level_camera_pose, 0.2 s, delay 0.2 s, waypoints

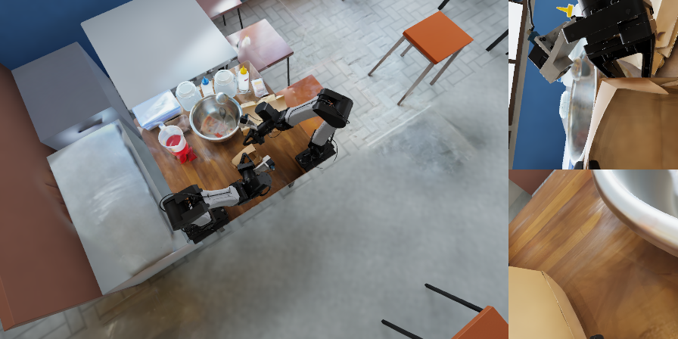R -39 1051 466, -75 51 -42, -7 57 82, 0. L -37 979 377, -19 20 96, 25 96 -15, 5. Camera 1128, 0 95 30, 100 0 0
R490763367425551458493557582000 L491745344481520596525596485005

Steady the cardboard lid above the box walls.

R491763367425551458493557582000 L490746345479514597519598490000
